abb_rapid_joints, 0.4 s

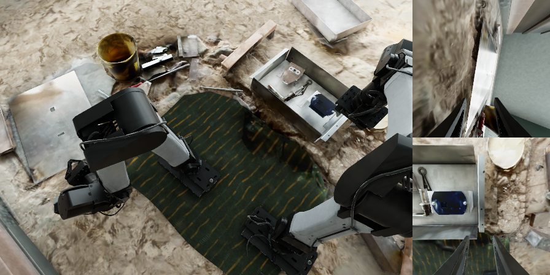R joints 11 101 87 -66 4 19, 361 -110 127, 19 -3 -98, -14 -99 0, 40. L joints 159 100 26 30 60 -53, -232 416 30, -2 93 -35, -6 35 93, 48. Camera -118 0 688, 29 25 -92, 65 -76 0
T_ROB_R: MoveAbsJ [11.0,100.7,87.4,-66.3,3.9,18.6], vmax, fine, tool0;
T_ROB_R: g_MoveTo 40.4;
T_ROB_L: MoveAbsJ [158.9,100.4,25.9,29.8,59.7,-52.8], vmax, fine, tool0;
T_ROB_L: g_MoveTo 47.9;

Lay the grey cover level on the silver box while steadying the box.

T_ROB_R: g_MoveTo 41.0;
T_ROB_L: MoveAbsJ [153.9,108.1,26.4,43.7,55.2,-58.1], vmax, fine, tool0;
T_ROB_L: g_MoveTo 48.4;
